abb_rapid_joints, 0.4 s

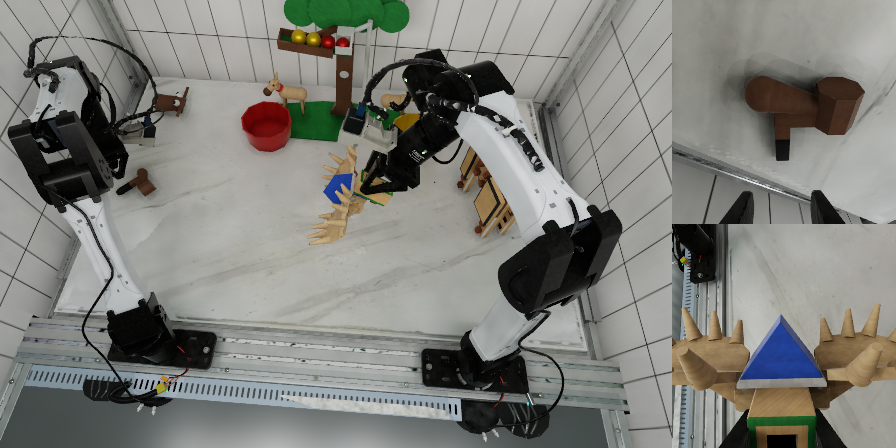R joints 26 97 102 -85 -38 -53, 254 -71 269, -14 62 -77, 97 -6 -23, 31. L joints 26 137 123 -84 -6 74, 380 507 70, -19 4 -98, -74 -67 11, 36. Camera -147 -41 847, 48 3 -88, 7 -100 1
T_ROB_R: MoveAbsJ [25.6,97.0,102.3,-84.9,-37.9,-53.1], vmax, fine, tool0;
T_ROB_R: g_MoveTo 31.2;
T_ROB_L: MoveAbsJ [26.2,136.8,122.7,-84.0,-5.9,73.6], vmax, fine, tool0;
T_ROB_L: g_MoveTo 35.9;

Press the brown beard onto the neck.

T_ROB_R: g_MoveTo 0.0;
T_ROB_L: MoveAbsJ [26.6,135.2,112.7,-74.6,-6.3,74.5], vmax, fine, tool0;
T_ROB_L: g_MoveTo 35.1;
